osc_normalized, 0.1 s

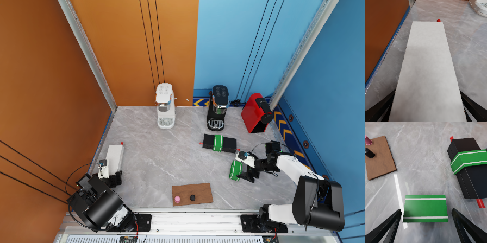R 241 -238 71, 23 64 -74, 94 -33 1, 94. L 232 453 13, 78 6 -62, 8 -100 0, 94. Camera -123 59 877, 64 1 -76, 1 -100 0

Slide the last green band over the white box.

[0.000, 0.001, -0.005, 0.000, 0.000, 0.000, -0.99, 0.000, 0.000, 0.000, 0.000, 0.000, 0.000, -1.00]
